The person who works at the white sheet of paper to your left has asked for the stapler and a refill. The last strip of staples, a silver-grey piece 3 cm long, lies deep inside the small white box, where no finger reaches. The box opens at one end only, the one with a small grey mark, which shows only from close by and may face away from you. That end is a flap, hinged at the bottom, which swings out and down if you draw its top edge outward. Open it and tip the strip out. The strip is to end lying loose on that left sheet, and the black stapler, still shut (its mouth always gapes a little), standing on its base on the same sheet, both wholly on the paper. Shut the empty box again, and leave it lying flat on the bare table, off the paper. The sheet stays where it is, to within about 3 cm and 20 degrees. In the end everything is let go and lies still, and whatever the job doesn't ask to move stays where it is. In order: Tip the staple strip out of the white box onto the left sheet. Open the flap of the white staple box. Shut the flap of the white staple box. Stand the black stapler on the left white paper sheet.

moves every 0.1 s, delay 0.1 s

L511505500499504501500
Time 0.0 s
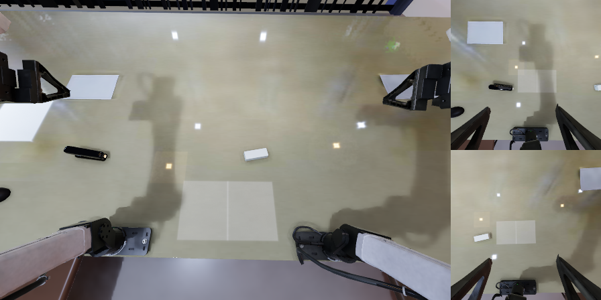C566 R589566299501587548600501497092 L413565301503588548600498498092

L522510500499508501500
L532514500498511502495
L536513498499512502495
L537511498500512503500
L525506498501507502500
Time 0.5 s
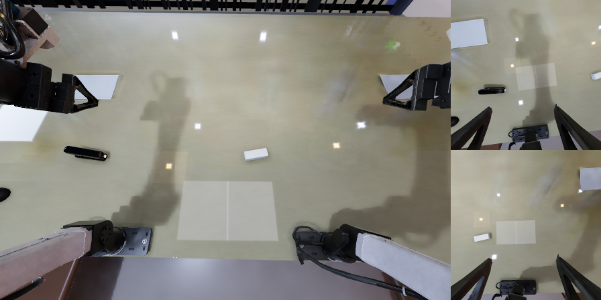C566 R589566299501587548600501497092 L427572302510590543598499480088

L524507498501507502500
L528509498501509502500
L535512498500512502500
L524508498500508502500
L525509499500507502493
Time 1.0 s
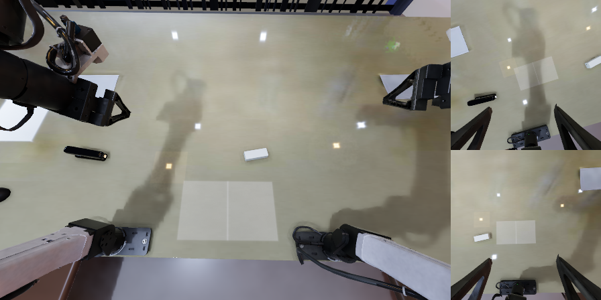C566 R589566299501587548600501497092 L441577301515591539593501463086

L529512501499509503493
L536517501498511503500
L525514502498508502500
L525514501498508502500
L530514502498510502500
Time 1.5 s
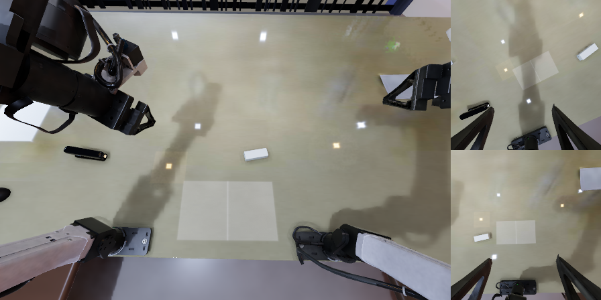C566 R589566299501587548600501497092 L452582301518592535587502451081

L538518501497513503500
L527515501498509503500
L526514501499509503492
L530514502499511503492
L537518502498513503500
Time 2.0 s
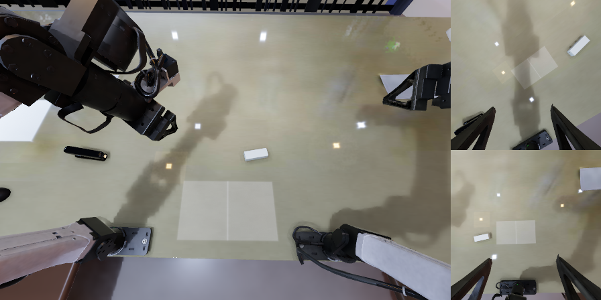C566 R589566299501587548600501497092 L466588300521593529578502437074

L528513502498510502500
L529509503500511501500
L534507504501513500500
L542509504500516501500
L533504505500512500500
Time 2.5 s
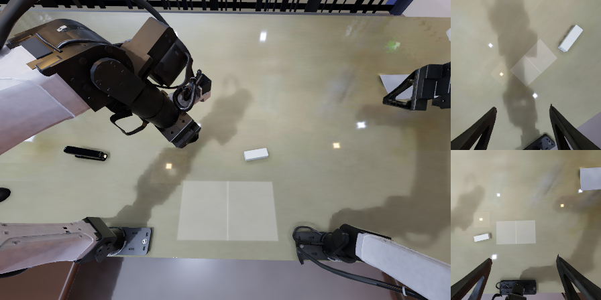C566 R589566299501587548600501497092 L478598300519596521566503425074

L534502505501512499493
L539502506501513498493
L547506505500516498500
L537504503500513498500
L536505503500513498500
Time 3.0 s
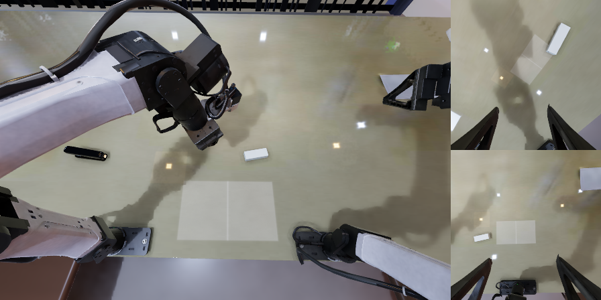C566 R589566299501587548600501497092 L491604300518597515553503415068

L540503504500514498500
L548507504499516498500
L537506501499513498500
L535507500498513499493
L539505501498514499493
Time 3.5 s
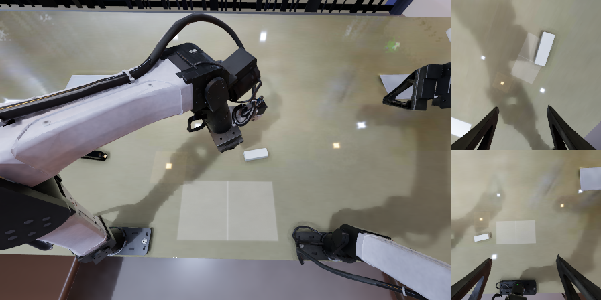C566 R589566299501587548600501497092 L503609301518598510539502408064

L547509502498516498500
L535508499498513498500
L532510498498511499500
L533508500499509499500
L537510501499509498500
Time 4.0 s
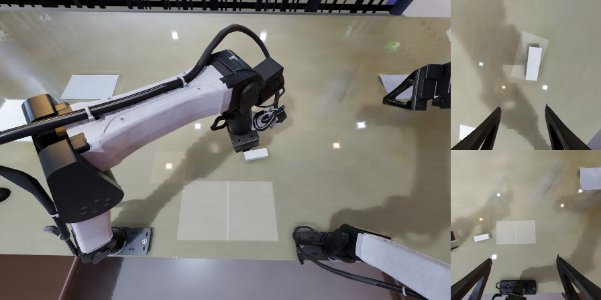C566 R589566299501587548600501497092 L517614301518598505526500403061

L526509498498507499500
L521508499499505499500
L519505500500503498500
L520505500500502498500
L518506499
